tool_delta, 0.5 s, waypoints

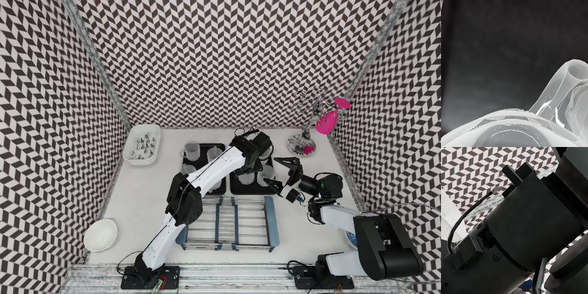R 178 630 403, -92 -15 35, 27 -90 34, 91. L 101 753 486, 8 95 31, 96 -15 23, 73. Camera 887, 0 78 63, 100 0 0

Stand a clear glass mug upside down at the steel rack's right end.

R504483532506508503500 L516496433461471484459
